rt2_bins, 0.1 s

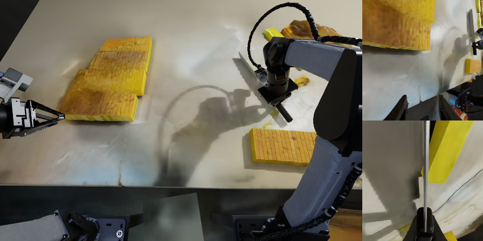R 405 -348 20, -4 -40 -92, 34 -87 36, 16. L 260 311 177, 38 -56 -74, 1 -79 61, 42. Camera 64 -7 557, 45 1 -89, 0 -100 -1

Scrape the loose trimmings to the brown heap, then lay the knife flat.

0 128 126 128 128 128 126 255 128 128 128 128 128 128 140
